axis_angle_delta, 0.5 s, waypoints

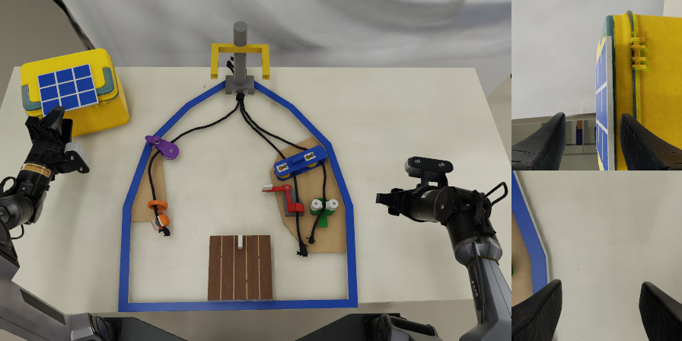R 262 -351 146, 35 -6 -94, -20 -98 -1, 54. L 457 407 173, 99 -12 -6, -6 1 -100, 37. Camera 9 14 857, 42 -5 -90, -2 -100 5

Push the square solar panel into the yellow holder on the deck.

right position: 0.0 0.0 0.1; rotation: 0.16 0.04 0.99 0.6; gripper: 5.5
left position: 0.1 0.5 -0.7; rotation: -0.63 0.34 0.70 1.8; gripper: 3.9
